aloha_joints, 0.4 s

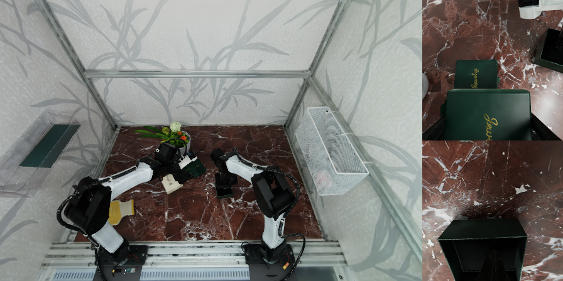R joints 30 108 72 -54 1 25, 291 -138 37, 0 -2 -100, 10 -99 2, 2. L joints -29 97 63 -19 15 25, 349 51 106, 36 -52 -77, -86 -51 -5, 85. Camera -115 -59 905, 63 -1 -77, -1 -100 0
[-0.512, 1.691, 1.101, -0.339, 0.266, 0.436, 0.89, 0.527, 1.880, 1.265, -0.946, 0.022, 0.428, 0.02]

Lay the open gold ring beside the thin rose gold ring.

[-0.512, 1.691, 1.101, -0.339, 0.266, 0.436, 0.86, 0.524, 1.820, 1.381, -1.099, 0.014, 0.427, 0.00]
